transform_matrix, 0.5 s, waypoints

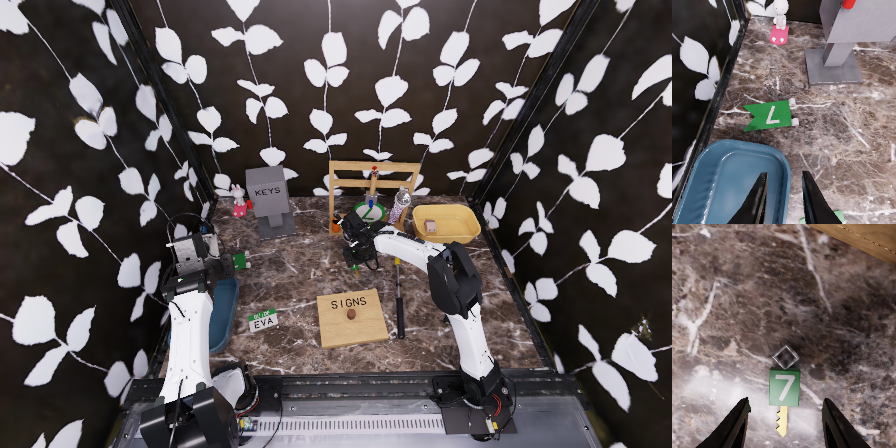R 401 -11 48, 30 12 -95, 35 -94 0, 52. L 297 383 200, 70 11 -71, 17 -99 1, 27. Camera -131 74 873, 64 -2 -77, -1 -100 1
right matrix: 0.887 0.349 0.302 0.401 0.329 -0.937 0.115 -0.011 0.323 -0.003 -0.946 0.048; gripper: 0.052
left matrix: 0.697 0.168 0.698 0.297 0.125 -0.986 0.113 0.383 0.707 0.008 -0.708 0.200; gripper: 0.027

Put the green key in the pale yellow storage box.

right matrix: 0.885 0.339 0.320 0.403 0.318 -0.941 0.116 -0.006 0.340 -0.001 -0.940 0.052; gripper: 0.053
left matrix: 0.697 0.168 0.697 0.297 0.125 -0.986 0.113 0.383 0.706 0.008 -0.708 0.200
